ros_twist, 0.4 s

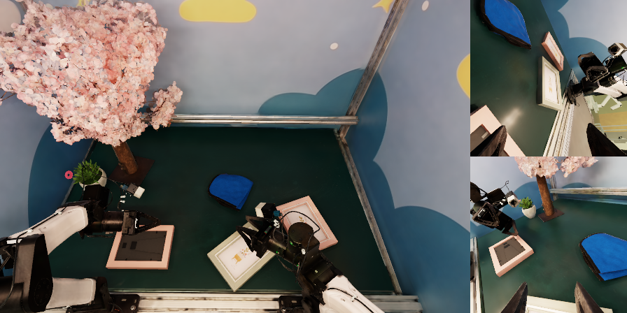R 194 -104 162, 56 81 -18, 76 -59 -26, 49. L 213 172 130, 14 -94 -31, -44 -34 83, 84. Camera -130 -75 868, 64 0 -77, 1 -100 0

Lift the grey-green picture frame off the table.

right_twist: {linear: {x: -0.006, y: 0.028, z: -0.045}, angular: {x: -0.09, y: 0.39, z: -0.61}}
right_gripper: {position: 0.049}
left_twist: {linear: {x: -0.007, y: -0.055, z: 0.025}, angular: {x: -0.45, y: 0.58, z: 0.10}}
left_gripper: {position: 0.084}
